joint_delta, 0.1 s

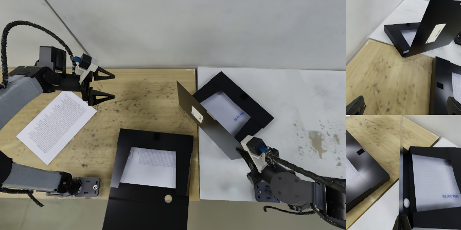R joints 79 43 42 -43 31 22, 129 -189 212, 62 50 -60, 67 -74 6, 2. L joints -2 98 70 -43 68 55, 343 235 206, 11 -93 -35, -96 -19 22, 93. Camera 57 3 737, 33 2 -95, 2 -100 -2

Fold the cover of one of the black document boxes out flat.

R553662561407722707498 L500504495497500501501
